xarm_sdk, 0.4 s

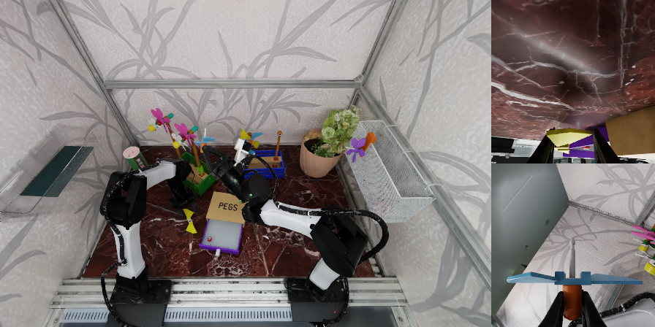R 300 57 427, 53 67 52, 52 23 -83, 17. L 292 185 44, -34 -21 -92, 52 -85 0, 34. Camera -134 -61 878, 65 0 -76, -1 -100 0
right.set_servo_cartesian([299.8, 56.8, 427.2, -57.8, -12.9, -46.2])
right.set_gripper_position(160)
left.set_servo_cartesian([292.3, 184.6, 43.6, -180.0, 23.2, 31.6])
left.set_gripper_position(318)

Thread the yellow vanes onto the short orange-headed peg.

right.set_servo_cartesian([300.2, 57.4, 426.0, -58.2, -12.9, -46.1])
right.set_gripper_position(0)
left.set_servo_cartesian([286.7, 180.8, 61.1, -182.8, 20.4, 31.9])
left.set_gripper_position(0)
